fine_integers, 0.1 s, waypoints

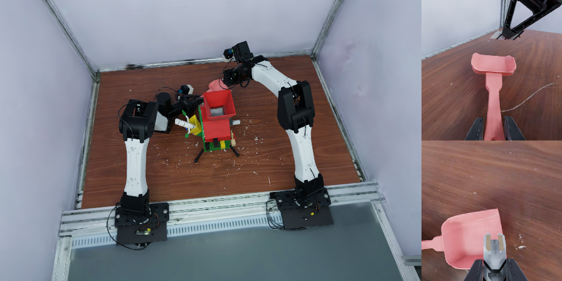R 536 -80 90, 45 35 -82, 35 -92 -20, 20. L 488 58 38, 50 -86 -14, -86 -50 1, 18. Camera -199 45 936, 46 -2 -89, -9 -100 -2
53582,-8042,9046,-27218,-4188,-7460,2036,48758,5781,3771,17172,-9763,14780,1829

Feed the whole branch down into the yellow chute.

48630,-12395,12967,-28749,1133,-8294,1778,48052,11646,6643,19426,-11340,13743,0
